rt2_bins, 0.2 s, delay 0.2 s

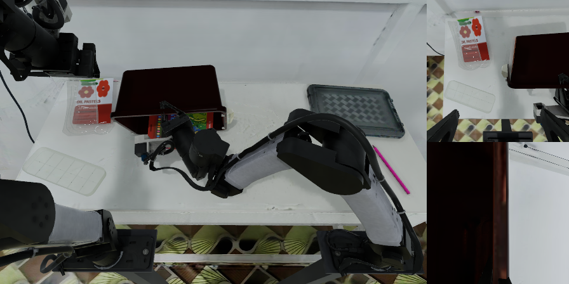R 306 189 185, 84 52 18, -26 8 96, 3. L 267 350 320, 48 0 -88, -2 -100 -1, 92. Camera -130 75 654, 58 -1 -82, 0 -100 2

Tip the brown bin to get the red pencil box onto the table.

0 149 127 127 127 134 127 255 128 128 128 128 128 128 0
